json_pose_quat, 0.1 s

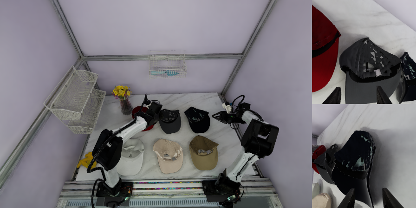R 424 -372 96, 50 62 -61, 5 -72 -69, 39. L 420 44 137, 63 -26 -73, 20 -86 47, 49. Camera -92 58 883, 64 0 -77, -1 -100 -1
{"right": {"position": [0.424, -0.372, 0.096], "rotation": [0.367, -0.894, 0.071, -0.248], "gripper": 0.039}, "left": {"position": [0.420, 0.044, 0.137], "rotation": [0.200, 0.914, 0.176, 0.305], "gripper": 0.049}}

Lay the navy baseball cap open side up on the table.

{"right": {"position": [0.414, -0.363, 0.173], "rotation": [0.375, -0.891, 0.058, -0.247], "gripper": 0.081}, "left": {"position": [0.410, 0.047, 0.206], "rotation": [0.196, 0.914, 0.179, 0.307], "gripper": 0.090}}
